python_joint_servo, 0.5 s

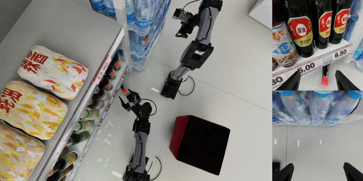R joints -84 93 95 -86 -26 -84, 112 -600 220, 46 -3 -89, 2 -100 5, 92. L joints -75 95 53 21 -49 -14, 241 -80 191, 89 -40 -23, -42 -91 -4, 65. Camera 128 4 957, 8 -17 -98, -90 -43 0
right.servo_j([-1.460, 1.621, 1.654, -1.501, -0.461, -1.474])
right.gripper.move(0.092)
left.servo_j([-1.308, 1.658, 0.930, 0.370, -0.851, -0.249])
left.gripper.move(0.065)

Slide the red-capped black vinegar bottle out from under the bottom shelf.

left.servo_j([-1.272, 1.737, 0.844, 0.383, -0.624, -0.383])
left.gripper.move(0.066)
